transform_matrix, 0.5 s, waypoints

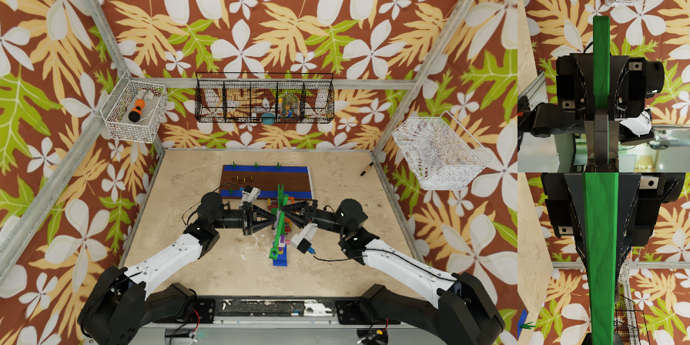R 235 -20 269, 27 96 1, 0 -1 100, 9. L 203 19 269, 1 -100 -1, 0 -1 100, 8. Camera -109 64 874, 63 0 -78, 0 -100 1
right matrix: -0.963 -0.005 0.268 0.235 0.269 -0.007 0.963 -0.020 -0.003 1.000 0.008 0.269; gripper: 0.009
left matrix: 1.000 -0.003 0.006 0.203 0.006 -0.008 -1.000 0.019 0.003 1.000 -0.008 0.269; gripper: 0.008

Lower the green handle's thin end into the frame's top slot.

right matrix: -0.964 -0.005 0.267 0.234 0.267 0.002 0.964 -0.019 -0.006 1.000 0.000 0.267; gripper: 0.000
left matrix: 0.985 -0.001 0.175 0.202 0.175 -0.009 -0.985 0.023 0.003 1.000 -0.009 0.268; gripper: 0.000
